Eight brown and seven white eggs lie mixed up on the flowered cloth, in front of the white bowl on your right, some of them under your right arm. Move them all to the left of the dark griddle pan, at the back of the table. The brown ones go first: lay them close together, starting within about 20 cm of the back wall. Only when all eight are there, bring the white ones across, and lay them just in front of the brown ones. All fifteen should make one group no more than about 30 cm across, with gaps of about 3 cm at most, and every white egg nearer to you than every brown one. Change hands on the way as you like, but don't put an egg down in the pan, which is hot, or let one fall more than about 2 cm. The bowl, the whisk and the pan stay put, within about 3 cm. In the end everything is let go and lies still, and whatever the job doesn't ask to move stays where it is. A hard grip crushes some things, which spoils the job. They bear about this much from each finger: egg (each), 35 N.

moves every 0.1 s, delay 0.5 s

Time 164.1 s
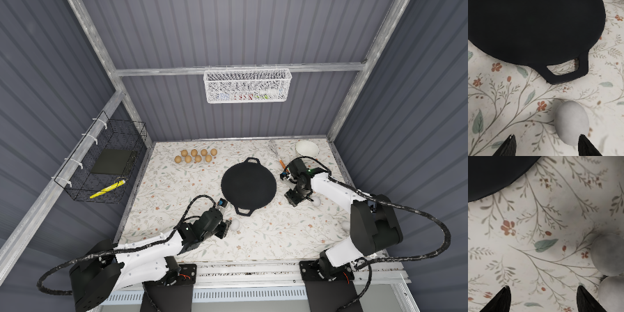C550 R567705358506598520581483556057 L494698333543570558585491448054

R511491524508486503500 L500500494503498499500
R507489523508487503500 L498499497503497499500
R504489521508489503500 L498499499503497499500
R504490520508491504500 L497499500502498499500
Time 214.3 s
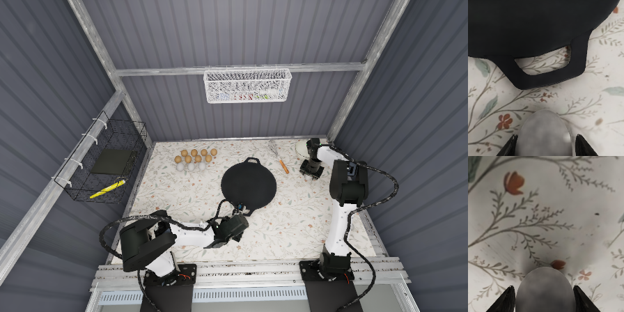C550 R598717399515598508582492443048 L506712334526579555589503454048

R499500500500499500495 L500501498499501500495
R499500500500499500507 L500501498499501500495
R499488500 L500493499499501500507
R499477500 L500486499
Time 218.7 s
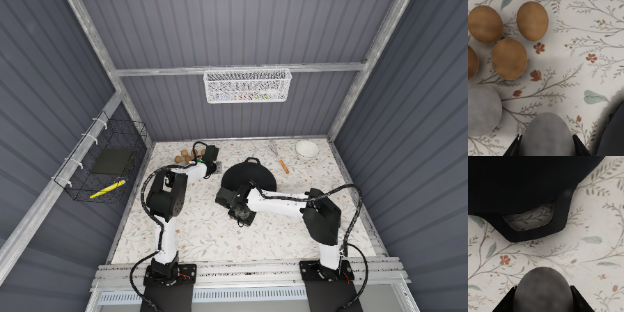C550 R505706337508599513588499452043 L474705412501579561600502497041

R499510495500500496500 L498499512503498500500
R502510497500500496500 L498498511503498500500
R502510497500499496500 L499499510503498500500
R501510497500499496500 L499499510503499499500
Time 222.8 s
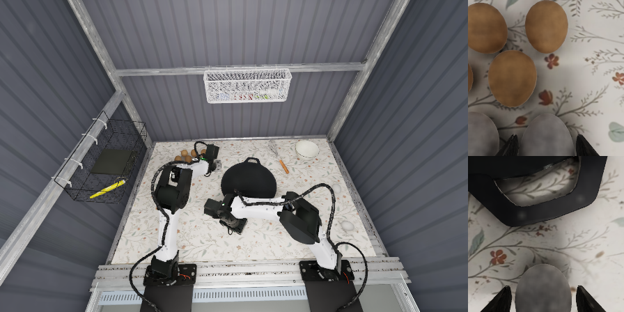C550 R499716334516598510587490452056 L471711419496580560600503502051

R497452494501505502500 L500473477
R510452494502509503500 L500474472499503500500
R525457494502512503500 L502479468499505500500
R539470495502515502500 L506488464498507500500
R546484497502516501500 L509493462498508500500
R548494500502517500500 L512496462499509500500
R545496505503517502500 L513497464501509500500
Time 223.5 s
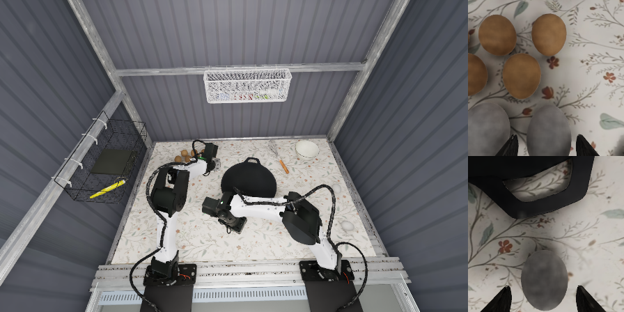C550 R499709333517598510586491450056 L471704417497578562600502503051

R541495507504517504500 L514498466502509499500
R538495507504517505500 L515498468503509499500
R538495506505516505500 L515499469503509498500
R538497506505516504500 L515499469503509498500
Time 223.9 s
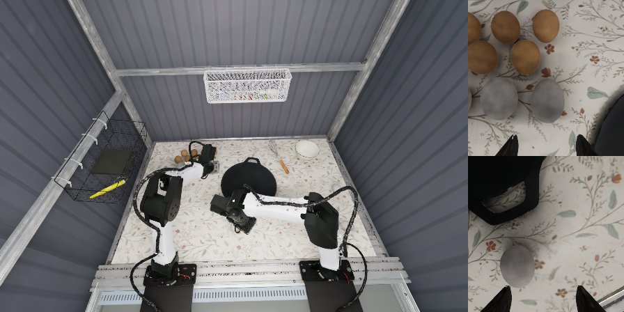C550 R510701330517598510580492440056 L471699407500578562600501499051

R539497505505516504500 L515499469503509498504
R539498506504516503500 L515500468503509498500
R540498506504516503500 L515500468503509498500
R540498506504516503500 L514501468503509498500
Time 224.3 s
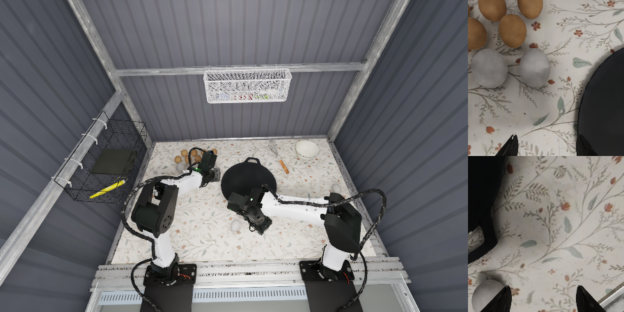C550 R524701330518598509570494429056 L474698397504578562600500493051

R541499505504516502500 L514501468503509498500
R541499504505515502500 L514501468503509498500
R541500504504515501500 L514502468502509498500
R542500504504515501500 L514502468502508498500
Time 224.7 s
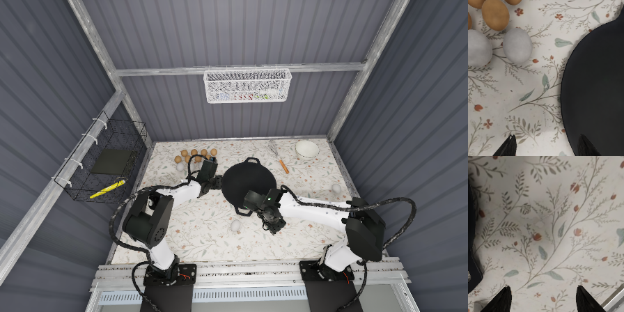C550 R540701331517598509556498417056 L478698385511576564599498485054

R542499504504515501500 L513503468502508498500
R543500503504514500500 L512503467502508498500
R543500503504513500500 L511504467502507498500
R543501503503512499500 L511503468502507498500
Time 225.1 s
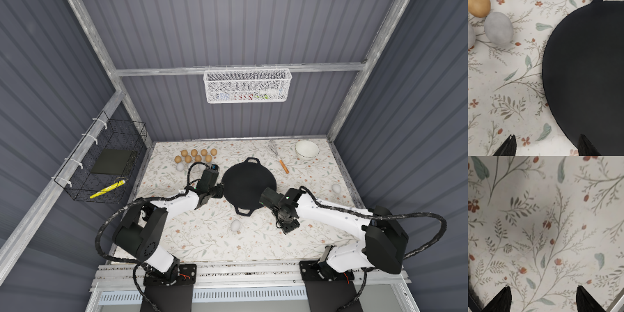C550 R555701331517598509541501409056 L482697375518574565597496478054

R543501503503511499500 L511504468501506498500
R542501503503510499500 L510504468501506498500
R542501503503509498500 L509505468501505499500
R541500504503509498500 L508506468501505499500
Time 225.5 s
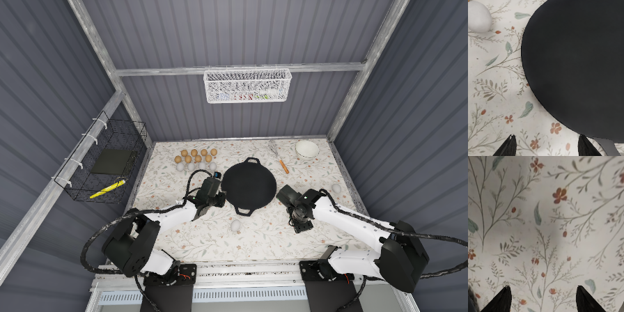C550 R569701331517598509523505403056 L486697365525572565595495470054

R541500505503508498500 L507506469502505499500
R542501505503508499500 L506507469501504499500
R542501505503508499500 L505506469501504499500
R541501506504507499500 L506506470501504499500
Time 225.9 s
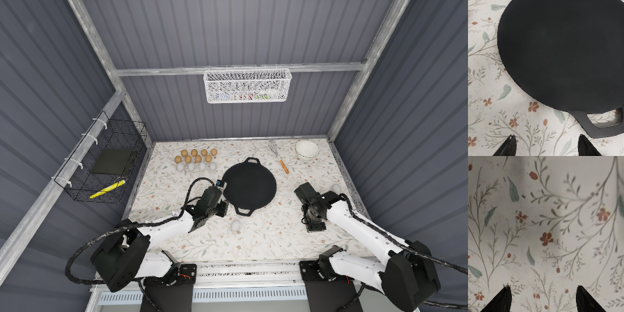C550 R584702331518598509505508400056 L490696354532570563592492461054

R539500508504507499500 L504507470501503500500
R537500509505506499500 L503509470501503501500
R524500510504502500500 L499510479
R521500511504501500500 L496510482500500502500
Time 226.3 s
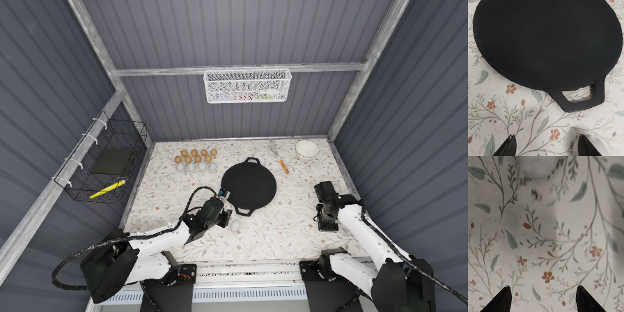C550 R599702330521598507488510401056 L494696343539568562588490454054

R520500511504501500500 L495511485500500503500
R522499511505503500500 L496512483499501503500
R520498511505503500500 L495512485499500503500
R516496512505501500500 L494512488499499504500
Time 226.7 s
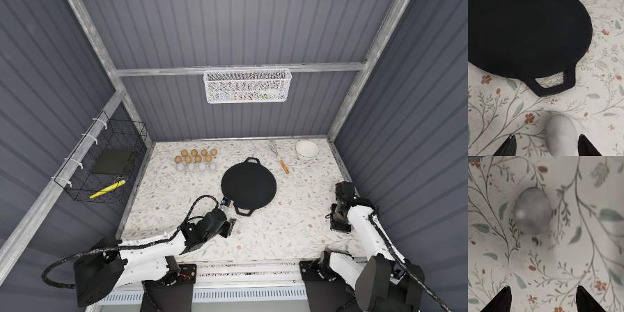C550 R613703329524597505473511404056 L498695333547565560584488447054

R514495513505500500500 L493512490499499505500
R513494513506499500500 L493512492500499505500
R513493514506499499500 L492512493500499505500
R513492515506499499500 L492512493500499504500
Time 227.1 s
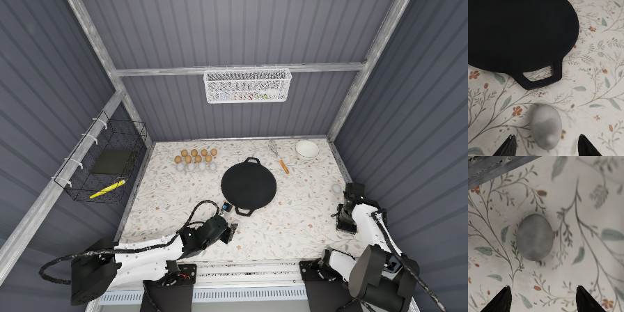C550 R619704328524597503468511406056 L500694328550563559583487445054

R513492515506499499500 L492512493500499504500
R513492515506499499500 L492512494500499505500
R510491515506499499500 L492512495500499505500
R508490516506498499500 L491511497500499505500
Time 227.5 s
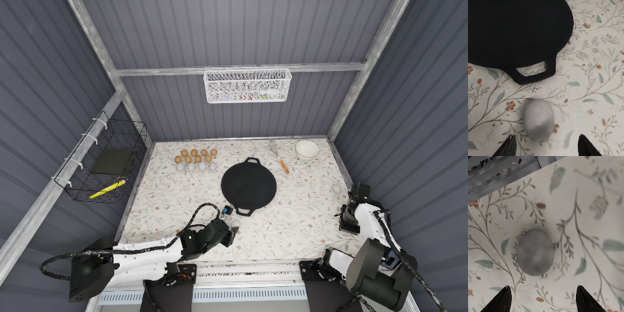C550 R622705328524597502465511407056 L501694326550563559582486445054

R506490515506498499500 L491511498500499505500
R506490515506498499500 L491512499499499505500
R506491514505498499500 L491512499499499505500
R506491514505498498500 L492511498499499505500
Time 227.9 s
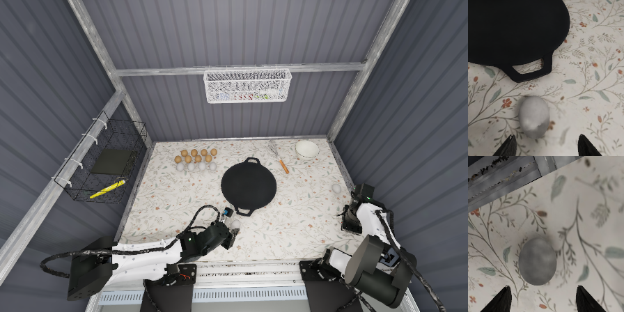C550 R625706328524597502463511408056 L501694324551563559582486444054

R505492512505498498500 L494508499500499504500
R503496507503499499500 L497505500
R501498504 L499503500
R501498502
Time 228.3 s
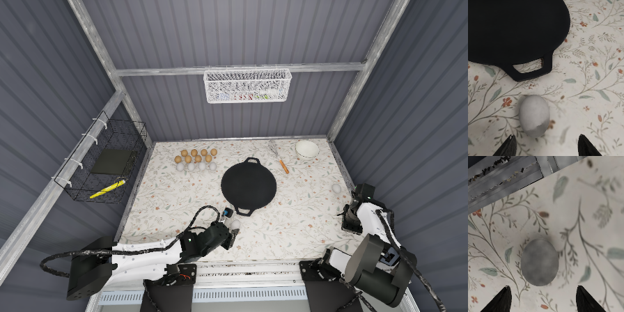C550 R625706328523597503463511408056 L501695324551563559582486444054

hold
hold
hold
hold
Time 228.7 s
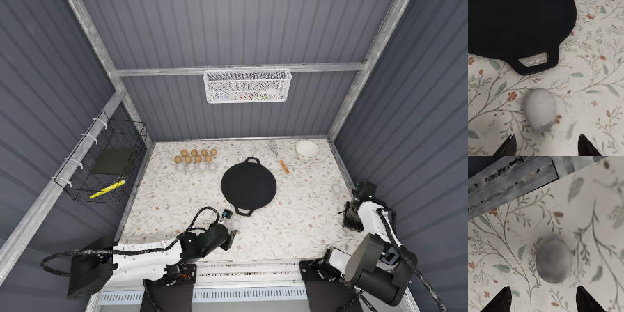C550 R626704331525597507464515408056 L499697323548565559583489445054

R501508498496500502500 L504507504499500502500
R501515497492499504500 L507515509498500505500
R503524496488499506500 L511522515496500509500
R503527496487498507500 L517519520496500509500
R504525497488499507500 L523511522496500507500
R503521497489499506500 L526507521497500505500
